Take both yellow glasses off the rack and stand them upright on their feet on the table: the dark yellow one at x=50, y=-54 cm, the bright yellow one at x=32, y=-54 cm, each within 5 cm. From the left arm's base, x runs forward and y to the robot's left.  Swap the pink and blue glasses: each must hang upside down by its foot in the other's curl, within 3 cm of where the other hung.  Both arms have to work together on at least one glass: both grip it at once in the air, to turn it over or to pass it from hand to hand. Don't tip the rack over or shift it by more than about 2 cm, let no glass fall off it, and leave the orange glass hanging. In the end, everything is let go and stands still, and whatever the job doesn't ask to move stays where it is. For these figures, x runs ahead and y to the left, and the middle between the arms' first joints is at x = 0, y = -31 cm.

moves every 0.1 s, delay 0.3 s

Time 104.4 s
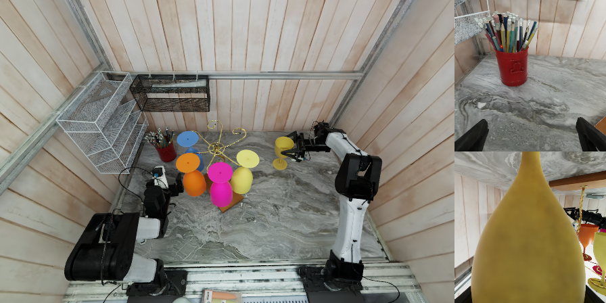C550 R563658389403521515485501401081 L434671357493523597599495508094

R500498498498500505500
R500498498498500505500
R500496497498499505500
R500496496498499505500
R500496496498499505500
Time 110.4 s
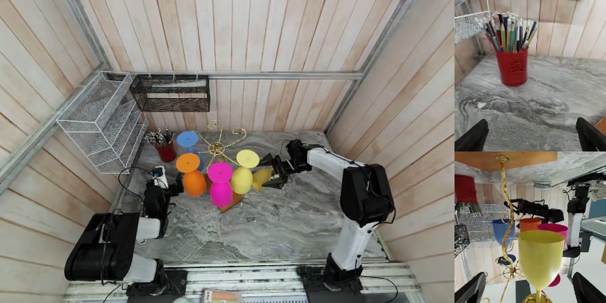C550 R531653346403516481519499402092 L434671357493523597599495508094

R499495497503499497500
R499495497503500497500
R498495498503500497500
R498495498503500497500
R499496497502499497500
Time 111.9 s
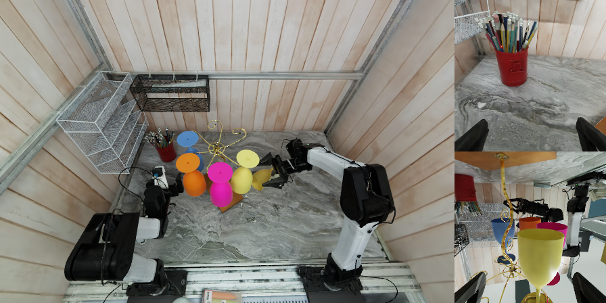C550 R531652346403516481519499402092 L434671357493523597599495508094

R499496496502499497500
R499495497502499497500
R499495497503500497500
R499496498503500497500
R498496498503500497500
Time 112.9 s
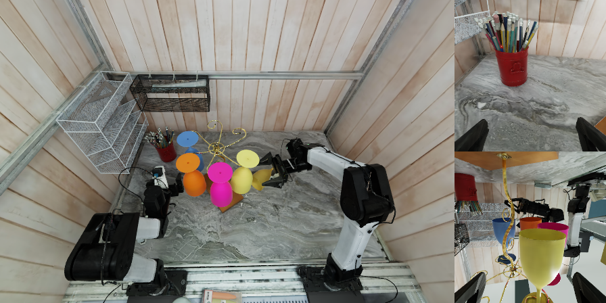C550 R531652346403516481519499402092 L434671357493523597599495508094

R499496498503500497500
R490491494504497497500
R482486489504495497500
R471490485501491498500
R465495485499489500500
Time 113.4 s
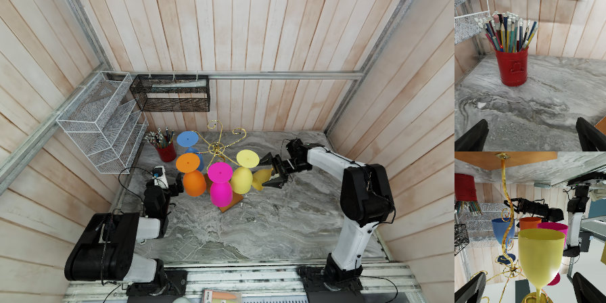C550 R531652346403516481519500402092 L434671357493523597599495508094

R468497487499490501500
R471502488497491501500
R475501487496493501500
R476496488497493501500
R477494490498493502500
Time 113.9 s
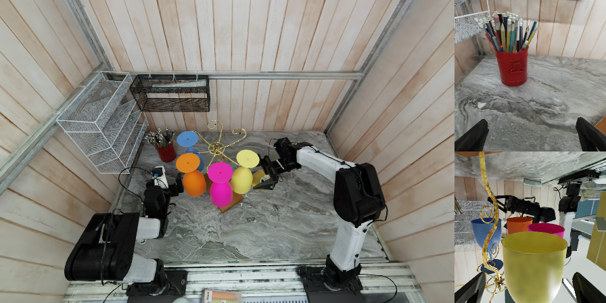C550 R519652340406516468532500405092 L434671357493523597599495508094

R479495492499494502500
R486497495499496501500
R494497497500498501500
R499496500502499501500
R499496501
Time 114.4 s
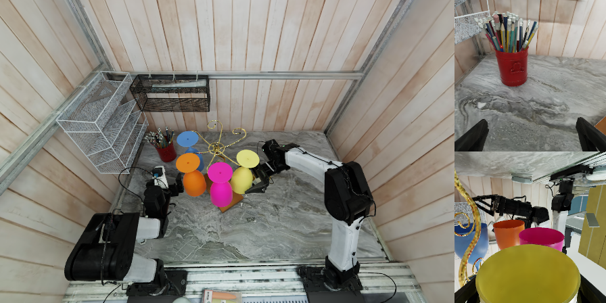C550 R511652336409514460540498408092 L434671357493523597599495508094

R499496500
R499497499501500501495
R499497500500500501495
R499497499500500500492
R499497498500500500492
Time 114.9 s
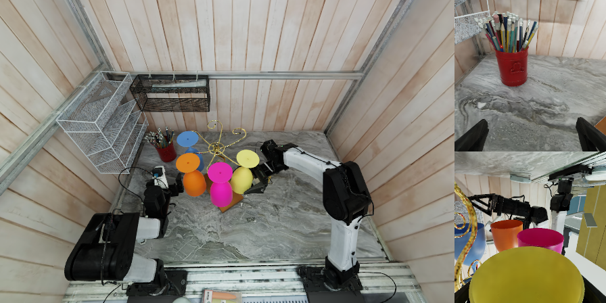C550 R510652336410513460541500409091 L434671357493523597599495508094

R499498498499500500492
R500498498499500500492
R500497498499500500492
R500497498499500500495
R500497497499500500495
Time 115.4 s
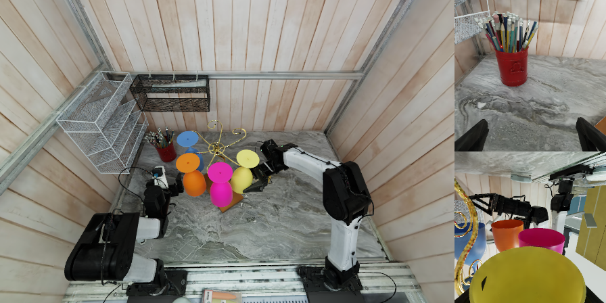C550 R510652337409513460541500409080 L434671357493523597599495508094

R504490499501501496506
R507482501502502493500
R507482501502501493500
R506484501504501495500
R504489498504501496500
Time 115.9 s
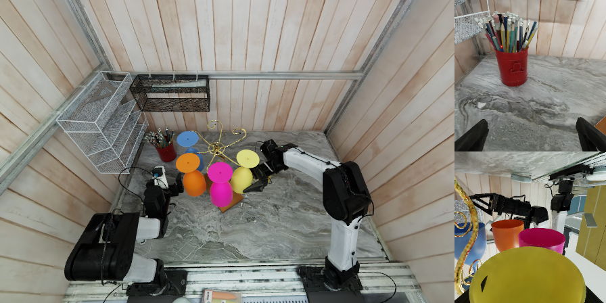C550 R510651337409514460540499409080 L434671357493523597599495508094

R503494496503500496500
R503494497503500496500
R503494497503500497500
R502493498504500497500
R502493498505500497500
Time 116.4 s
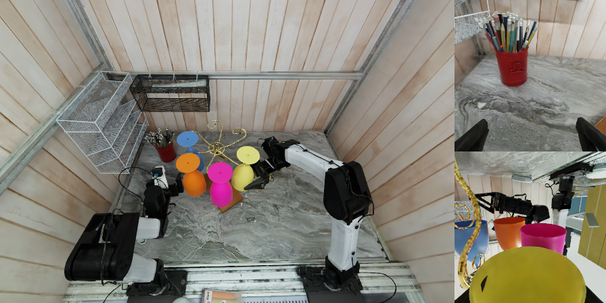C550 R511649337409515460540498408080 L434671357493523597599495508094

R502493499505500497500
R502493499505500497500
R502493499505500498500
R501493499505500498500
R501493499505501498500
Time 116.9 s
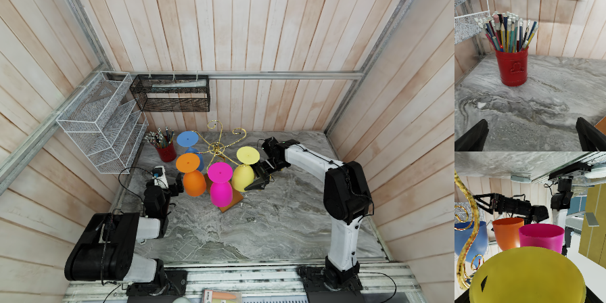C550 R512649337410516460540497408080 L434671357493523597599495508094

R501493499505501498500
R502493499504500498500
R502491498504500497500
R502491498504500497500
R502492499504500498500
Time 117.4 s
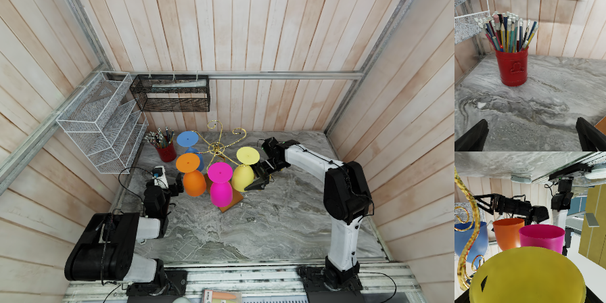C550 R511650337409516460540498408080 L434671357493523597599495508094

R501492499505500498500
R501492499505500498500
R501492499505500498500
R501492499505501498500
R501492499505500498500
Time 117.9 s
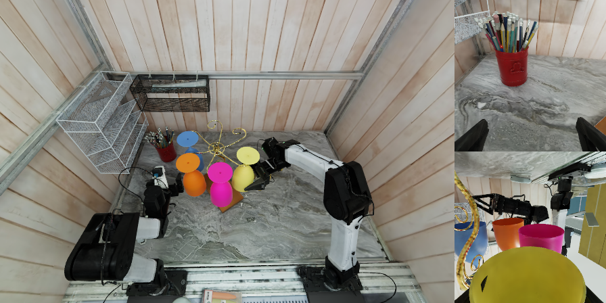C550 R512649337410516460540497408080 L434671357493523597599495508094

R501492499505500498500
R502492498504500497500
R502492499504500498500
R502489498504501499500 L501495499501502500500
R502487498504501500500 L502490497502505500500
R503491493505500496500 L505479495504511501491
R505495487506499493500 L507469492506516501491
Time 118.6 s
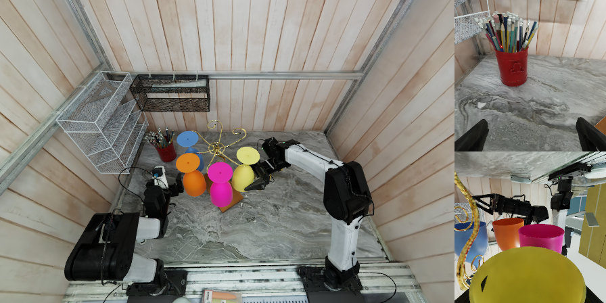C550 R512649337410516460540497408080 L434671357493523597600495508094

R503492484508498491500 L510464489506521502487
R500488484509497489500 L515465487506524502492
R495494491508496489500 L519466487505527502488
R491501496506496489500 L521464488505529501492
R491502502506496491500 L521460488506530501488
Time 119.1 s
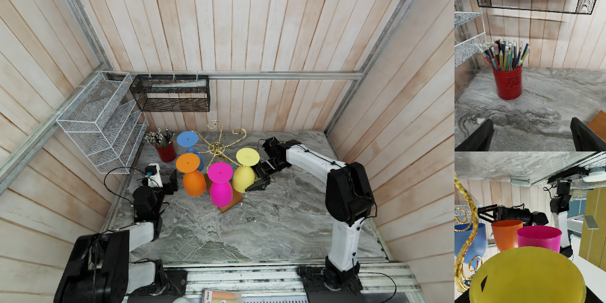C550 R512649336411521460540497408080 L434658355507512599600494494078

R492507506504497491500 L521458487506530500492
R493508508503498491500 L523460486506530499489
R494506508503498492500 L523460486506530499493
R496503508503499493500 L525463488506530497490
R497502510503500494500 L525464490507529496493
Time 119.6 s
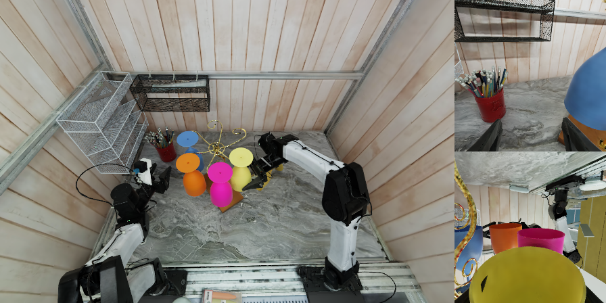C550 R508649337414528458543499410080 L437642352535502594594496465060

R500503511503500494500 L527470495506529495492
R501503513503501495500 L526474499506527495495
R502503510502501495500 L520479499506520497500
R504503509502501495500 L519480499506517498500
R505502511502502496500 L519481499506515498500
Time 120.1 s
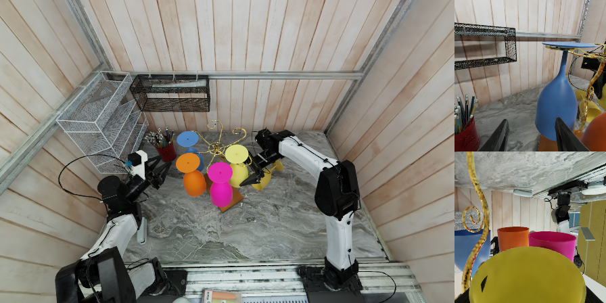C550 R506648342415531458544500410080 L444631351563492577577496437047

R506502512503502496500 L518483502505515497500
R505503508502502496500 L512489502503510498500
R505503508502502496500 L509491501502508498495
R506502508502502496500 L507491500502506499495
R507502509503502496500 L506493502501505499500
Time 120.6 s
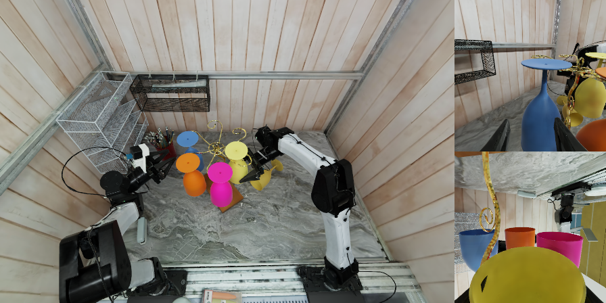C550 R507649345414532460542500409080 L450626353576486564564498423047

R507502510503502496500 L506496502500505498500
R505499505502501498500 L504497502499504498500
R502497502501501499500 L503499503499503498500
R501497500 L501499502
R501497500 L501499502
